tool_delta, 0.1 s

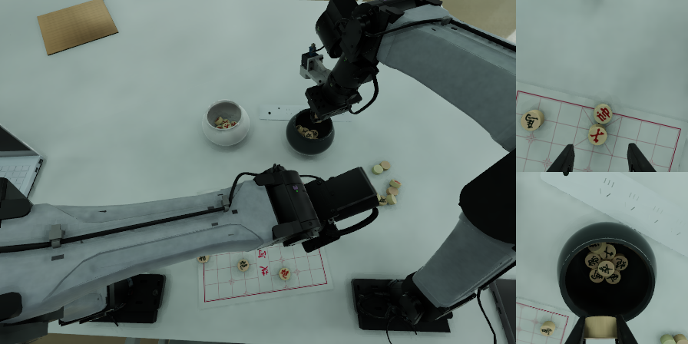R 144 427 331, -10 99 14, 91 4 41, 25. L 122 466 86, 38 92 10, 37 -5 -93, 45. Camera 561, -1 92 40, 100 1 0

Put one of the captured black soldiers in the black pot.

R516505505496506503489 L486499515502492510501
